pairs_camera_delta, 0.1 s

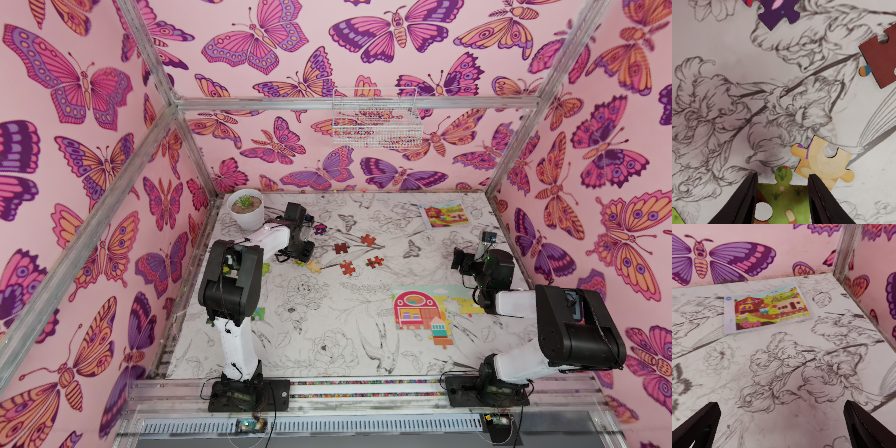R 435 92 940, 11 -43 89, 99 13 -7, 92. L -112 103 987, 13 34 93, 93 28 -24, 39. Camera 879, 0 -63 -77

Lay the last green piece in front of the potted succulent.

R: position x=+0 y=+0 z=+0 rotation rx=+0.1 ry=+0.0 rz=+0.0 grip=+1 | L: position x=-25 y=-20 z=-28 rotation rx=+5.7 ry=-2.0 rz=-4.8 grip=-4
